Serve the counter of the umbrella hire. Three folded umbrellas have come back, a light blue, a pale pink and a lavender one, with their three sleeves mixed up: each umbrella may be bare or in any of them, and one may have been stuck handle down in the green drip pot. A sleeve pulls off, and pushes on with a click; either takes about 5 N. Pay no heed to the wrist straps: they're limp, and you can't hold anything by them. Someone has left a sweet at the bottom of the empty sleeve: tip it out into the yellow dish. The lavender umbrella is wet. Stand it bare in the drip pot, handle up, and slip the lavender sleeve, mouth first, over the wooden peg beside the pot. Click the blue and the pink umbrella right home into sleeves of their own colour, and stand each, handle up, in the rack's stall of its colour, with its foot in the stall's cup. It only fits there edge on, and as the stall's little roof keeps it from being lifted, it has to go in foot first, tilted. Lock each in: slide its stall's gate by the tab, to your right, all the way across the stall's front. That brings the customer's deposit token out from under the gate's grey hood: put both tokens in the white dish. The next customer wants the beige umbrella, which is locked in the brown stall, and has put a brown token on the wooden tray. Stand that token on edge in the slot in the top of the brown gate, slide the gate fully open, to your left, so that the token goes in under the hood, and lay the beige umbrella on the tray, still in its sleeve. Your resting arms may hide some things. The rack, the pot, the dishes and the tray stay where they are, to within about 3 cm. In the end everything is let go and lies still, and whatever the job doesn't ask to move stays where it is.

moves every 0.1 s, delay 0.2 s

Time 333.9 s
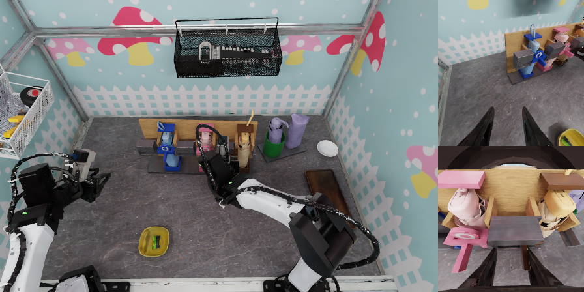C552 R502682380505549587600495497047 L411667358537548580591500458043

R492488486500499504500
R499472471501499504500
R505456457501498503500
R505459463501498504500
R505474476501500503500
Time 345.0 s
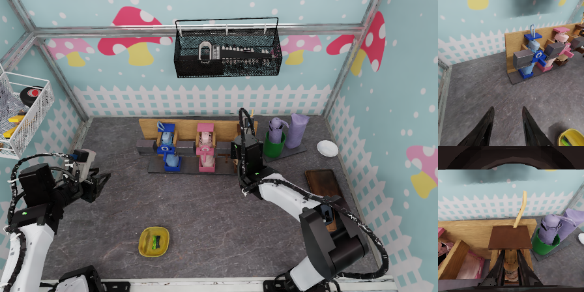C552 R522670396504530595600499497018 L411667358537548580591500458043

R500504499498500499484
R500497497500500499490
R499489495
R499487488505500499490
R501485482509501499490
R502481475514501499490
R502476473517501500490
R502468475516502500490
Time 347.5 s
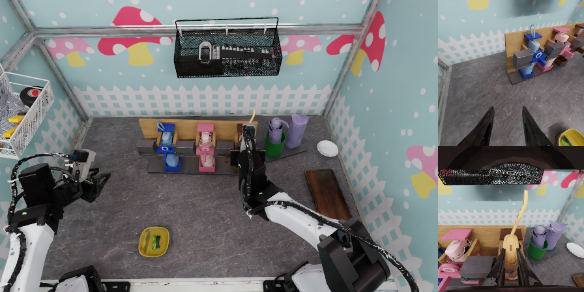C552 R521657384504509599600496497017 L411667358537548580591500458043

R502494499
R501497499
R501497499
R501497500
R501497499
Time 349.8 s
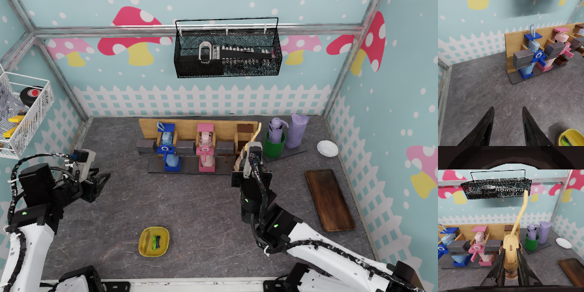C552 R521646359504504600600498496017 L411667358537548580591500458043

R534515525479513482490
R528518525478510483490
R525523525475509483490
R526528524474509484490
R527528523473509485490
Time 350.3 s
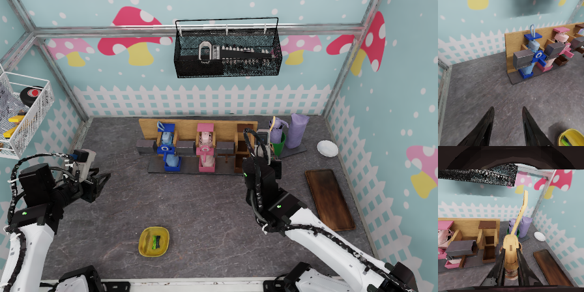C552 R535649368525519595596479479017 L411667358537548580591500458043

R531528520473510486490
R533528518472510487490
R536529514472510488490
R538530511471511489490
R541531507470511490490
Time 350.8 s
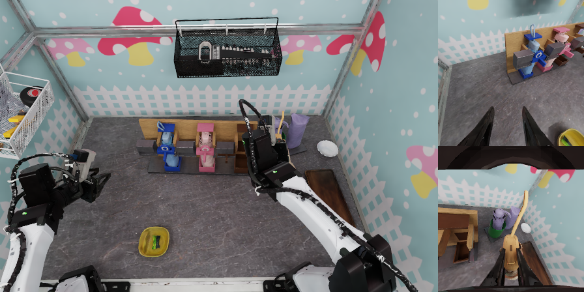C552 R547656379543538582587459474017 L411667358537548580591500458043

R543531504470511491490
R531525497476508493490
R532525493475508494490
R534525492474509495490
R528521494478507496490
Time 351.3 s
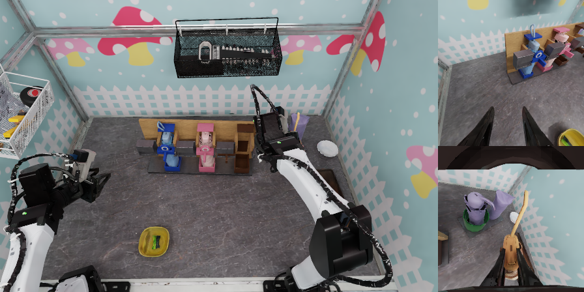C552 R562664384558553562579445474017 L411667358537548580591500458043

R535525490476509496490
R537526485473510496490
R529522487476508497490
R534523483474509497490
R536525478472509498490
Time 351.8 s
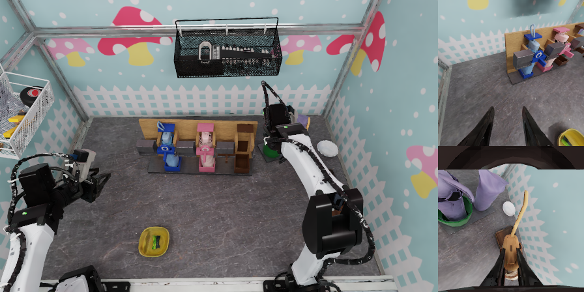C552 R573669386565562545575439476017 L411667358537548580591500458043

R530521480475508498490
R535523476473509499490
R535524472470510500490
R528520475473508500490
R531523469471509501490
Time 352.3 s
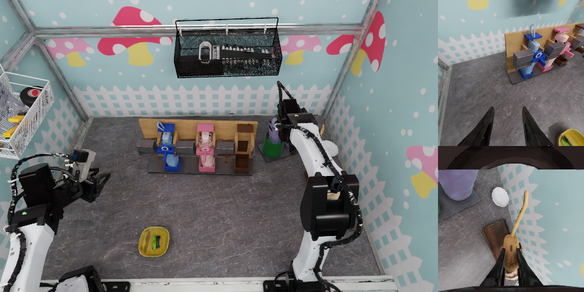C552 R585674384569568525573434479017 L411667358537548580591500458043

R532524464469510502490
R526520466472508502490
R522530468475507502490
R514539468477505502490
R509537472479503502490
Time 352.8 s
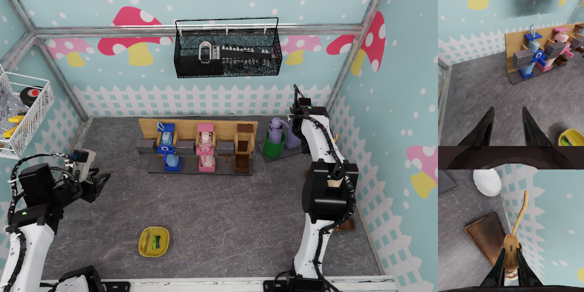C552 R597680381569572505571432482017 L411667358537548580591500458043

R505545475481502502490
R504545478484502501490
R503540479485501501490
R503536481486501501490
R503532482487501501490
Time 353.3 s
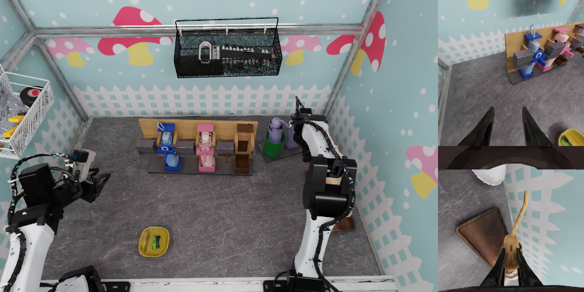C552 R599692378568573497572432485017 L411667358537548580591500458043

R502529480487501501490
R502527479486501501490
R502524478485501500490
R503523478485501500490
R502525477486502500490
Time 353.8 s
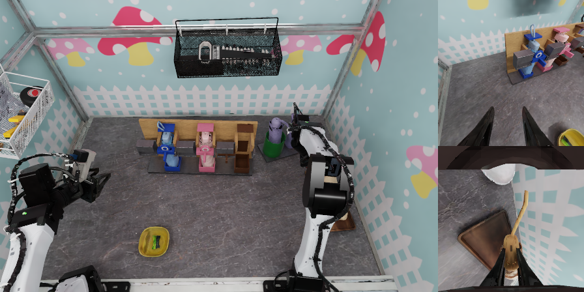C552 R599699379568573498572432485017 L411667358537548580591500458043

R502528477485502501490
R501529478486502502490
R500529478487503502490
R499528478487503503490
R499526479488503503490
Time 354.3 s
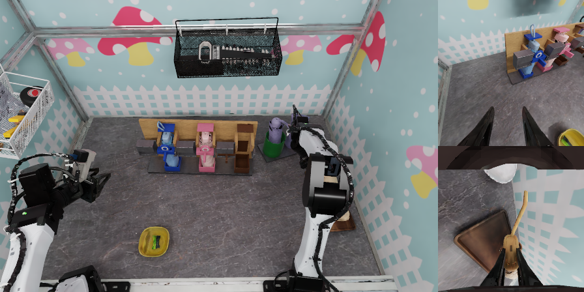C552 R600700378570572497571430488017 L411667358537548580591500458043

R498525479488503504490
R498525479488503504490
R498525479488504504490
R498524479488504504490
R498524479488504504490
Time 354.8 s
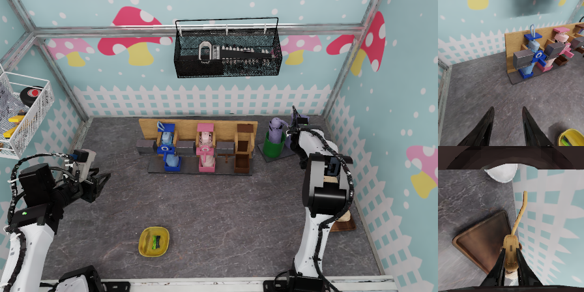C552 R600701378571571497570430489017 L411667358537548580591500458043

R498524479488504504490
R498524479488504504490
R498524479488504504490
R498524479488504504490
R498523479488504504490
R497521480490504505490
R497515483493503505490
R497510486495503504490
R497509488496503504490
R497509488496503504490
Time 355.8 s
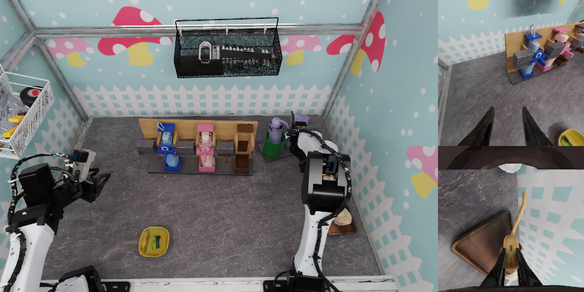C552 R601704376571570492569428493017 L411667358537548580591500458043

R497509489496503504490
R497509489497503504490
R497508489497503504490
R497508489497503504490
R497508489496503504490
R497508489496503504490
R497508489497503504490
R497508490497503504490
R497508490497503504532
R497508489497503504532
R498507489496503503525
R500503487494502502500
R501502487493501501500
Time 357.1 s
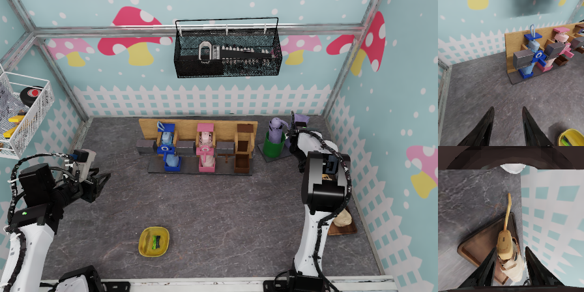C552 R600706377569572493572431490048 L411667358537548580591500458043

R501501487493500500500
R489481489493500500500
R478461491493500500500
R468442488495499500500
R461433483497497499500
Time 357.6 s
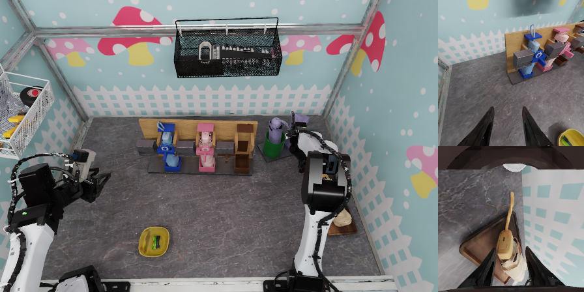C552 R599705376568573492572432488048 L411667358537548580591500458043

R460432466498495499500
R463427457501495498500
R461424456506493498500
R456429456509492498500
R445444472511489498500
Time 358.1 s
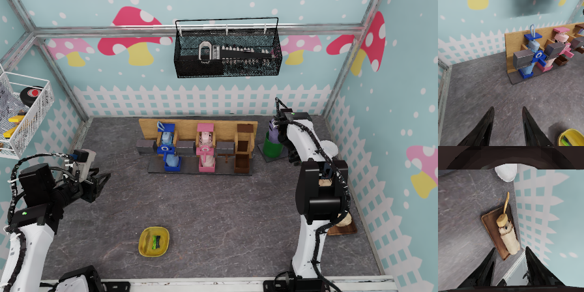C552 R584683375568573503573433486048 L411667358537548580591500458043

R438456488513488497500
R434468503515488498500
R433472513517490499500
R433474513518491500500
R431478513518491501500
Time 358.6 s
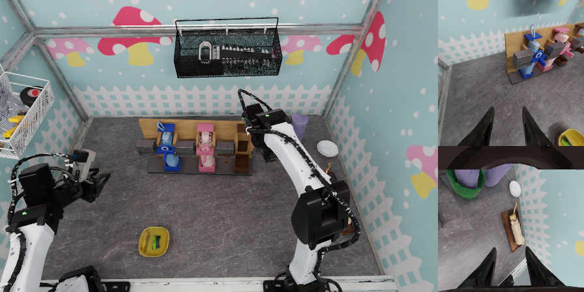C552 R556665373562572532578439485048 L411667358537548580591500458043

R429480506518491503500
R428478502518491505500
R428476496518492506500
R428476492518492507500
R429478485517492508500
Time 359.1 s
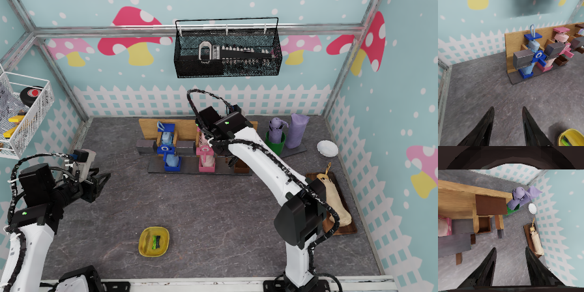C552 R522659378547567558586451486048 L411667358537548580591499458043

R430479481516492510500
R431481478515493511500
R431484478515493513500
R433495484514493513500
R435504491512493513500
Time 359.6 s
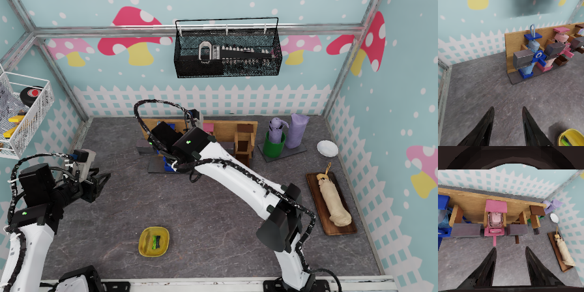C552 R488654372525560576595470492048 L411667358537548580591499458043

R442516507511494513500
R447526518510494511500
R455532525510494510500
R458532527510493509500
R469524524508494507500
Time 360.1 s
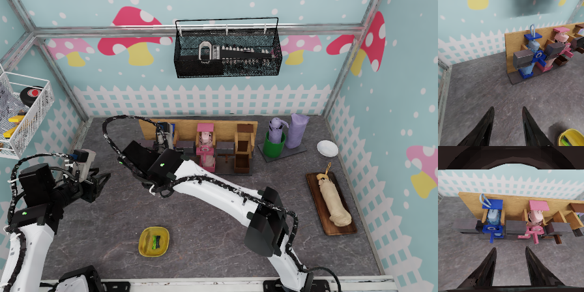C552 R463660370505553585600491499048 L411667358537548580591499458043

R478515521506495505500
R489507518504497502500
R496506515503498500500
R499506509501498498500
R500507504500498496500
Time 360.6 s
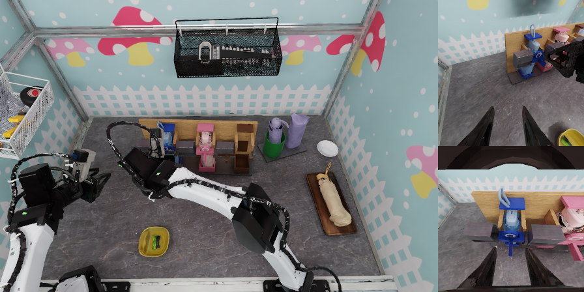C552 R453670378496546589600501504048 L411667358537548580591499458043

R501507501499498495500
R502507500499499494500
R503507500499499494500
R503507500499499494500
R503506499499499494500
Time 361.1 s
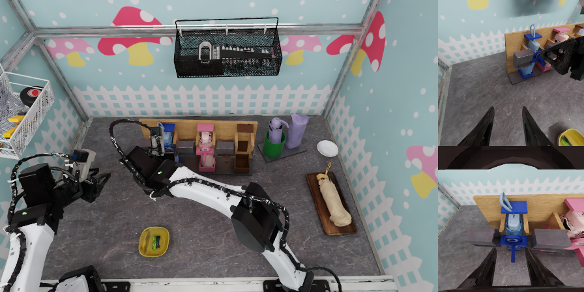C552 R452670380494545589600503505048 L411667358537548580591499458043

R503506499499499494500
R503506499499499494500
R504506499499499494500
R504506499499499494500
R503506499499499495500
R503506499499499495500
R503506499499499495500
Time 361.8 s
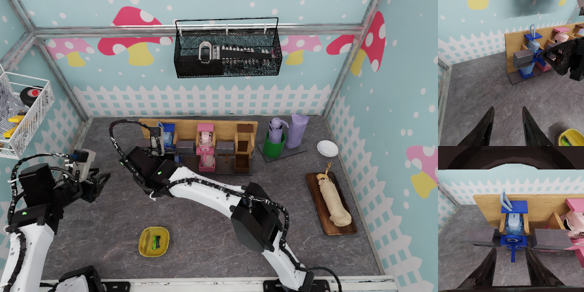C552 R452670380494545589600502505048 L411667358537548580591499458043

R503505500499500495500
R503505500499500496500
R503505500499500496500
R503503499499500496500
R503503499499500496500
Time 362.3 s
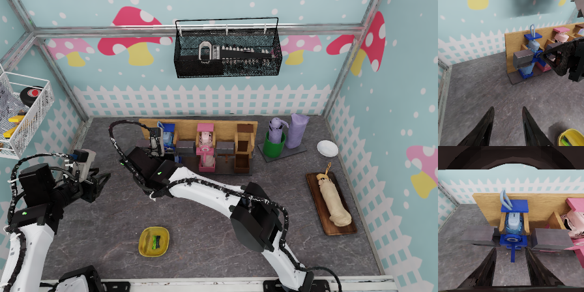C552 R452670380494545589600501506048 L411667358537548580591499458043

R504503499499500496500
R504503499499500496500
R503503499499500496500
R504503499499500496500
R504503499499500496500
R503503499499500496500
R503507507499500496500
R503510513499500496500
R503511517500500496500
R502507517
R500500511
R498497508
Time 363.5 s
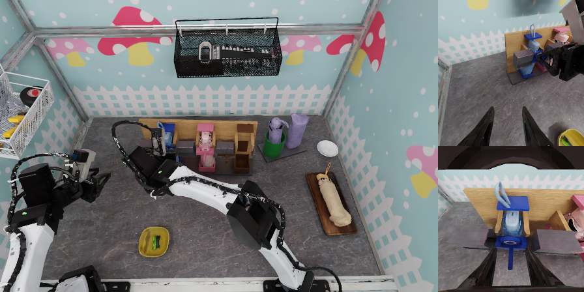C552 R453675383497546589600499505048 L411667358537548580591499458043

R497498507
R498501508
R499503510
R499502510
R499502508
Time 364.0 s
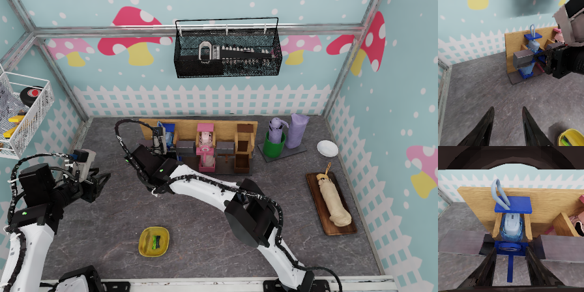C552 R452677386496546589600499505048 L411667358537548580591499458043

R500502506
R500502504
R500502503
R501502502
R501502502
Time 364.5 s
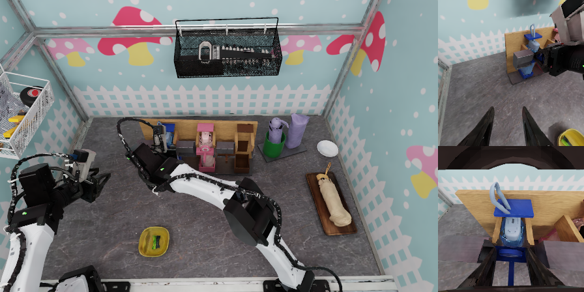C552 R452677387496545589600500505048 L411667358537548580591499458043

R501502502
R501502502
R501502502
R501502502
R501502502
R501502501
R501502500
R501502499
R501502499
R501502499
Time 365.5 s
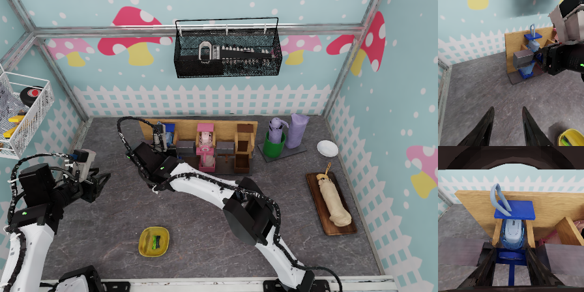C552 R452677388496545589600499505048 L411667358537548580591499458043

R501502499
R501502499
R501502499
R501502499
R501502499
R501502499
R501502499
R501502499
R501502499
R501502499
R501502499499500499460
R501502499499500499460
R501502499499500500466
R501502499499500500466
R501502499499500500466
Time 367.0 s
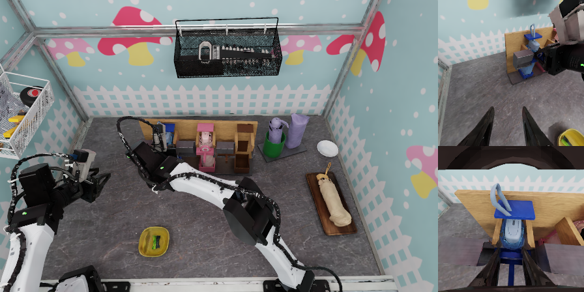C552 R452677388496545589600498505035 L411667358537548580591499458043

R501490499
R501478499
R500467499
R499458499
R499453494506500503490
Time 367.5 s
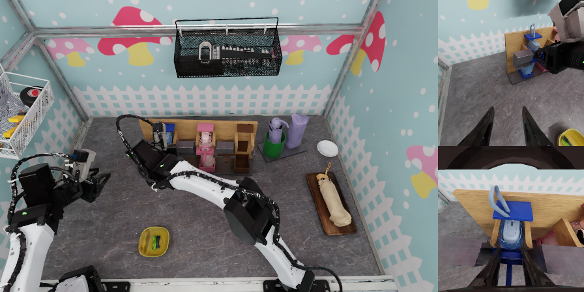C552 R453675388497547588600496506035 L411667358537548580591499458043

R499454488510500502490
R507453476511502502490
R513442464513503504490
R529428481514507507490
R546420506515510510490
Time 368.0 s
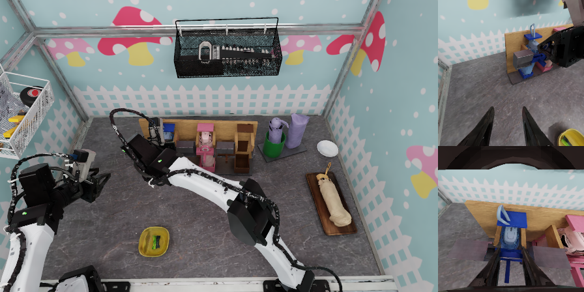C552 R453668385498546589599491507035 L411667358537548580591499458043

R562423526514514509490
R574432537513516507490
R578436534512516506490
R576437526512514505490
R576434519513514505490
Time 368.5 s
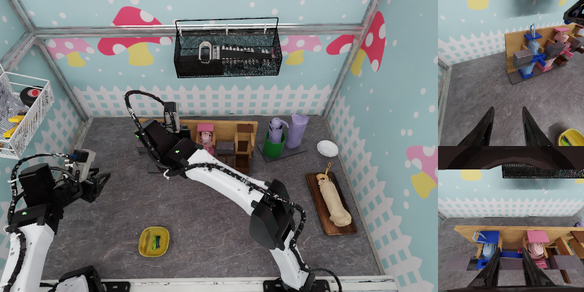C552 R471650390507538592600493495035 L411667358537548580591499458043

R578431515514513505490
R581432510514514505490
R583433506515514504490
R582434500515514503490
R581436495515514502490
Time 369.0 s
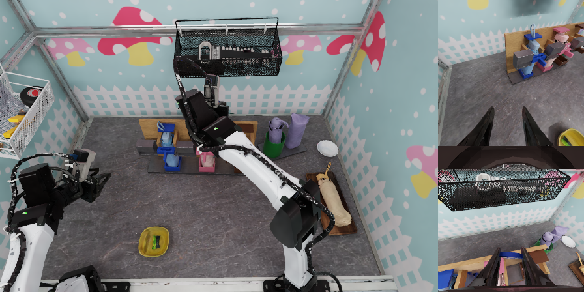C552 R502634400524531592597493477035 L411667358537548580591499458043

R581437489515514502490
R581438484515514501490
R581438477515514501490
R579439472515514500490
R577440466515514499490
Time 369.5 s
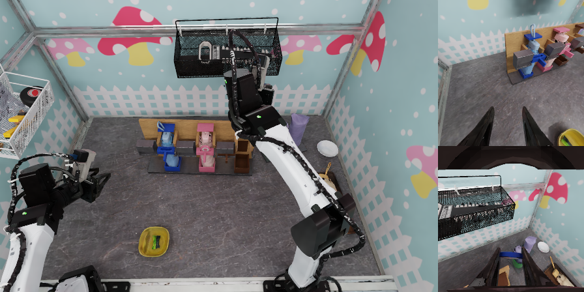C552 R535618401543522588590493458035 L411667358537548580591499458043

R574442461515514498490
R571444455515514497490
R568446451515514497490
R544457463513509498490
R520467476511503500490
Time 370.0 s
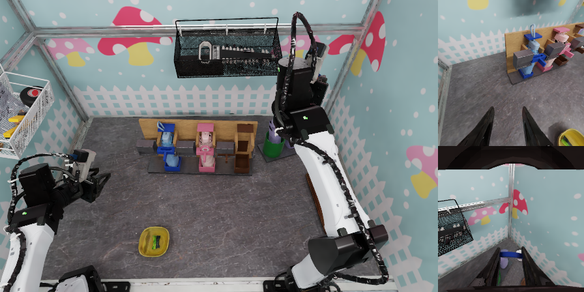C552 R568603390562512577578492438035 L411667358537548580591499458043

R502478489509499500490
R497484494508498501490
R497483493508499501490
R497483493509499502490
R497483493509499502490
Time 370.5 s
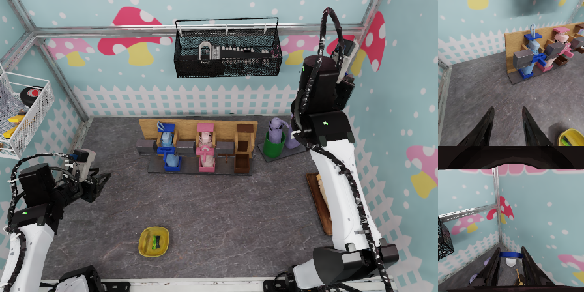C552 R578597384568508573573492433035 L411667358537548580591499458043

R497483494509498502490
R497484494509498502490
R497483494509498502490
R497483493509499502490
R497483493509499502490
R497483493509499502490
R497483494509498502490
R497484494509498502490
R497483494509498502490
R497484494509499502490
R497483493509499502490
R497483493509499502490
R497484494509499502490
R497484494509498502490
R497483494509498502490
R497484494509498502490
R497484494509499502490
R497484493509499502490
R519475476510504499490
R540465459510509496490
R557473454502511491490
R564480455494510486490
R546511484481500486490
R527538514471491487490
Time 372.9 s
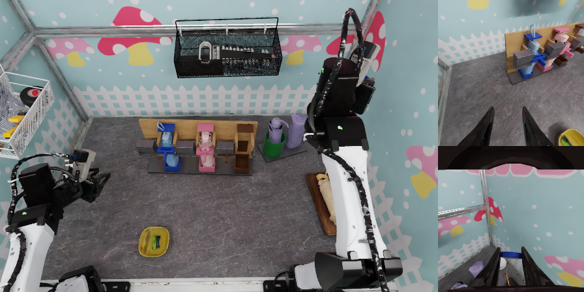C552 R591595376576507565565486426035 L411667358537548580591499458043

R512560537466484491490
R506571546465481495490
R506572545471482499490
R507568540476484501490
R505564539483487504490
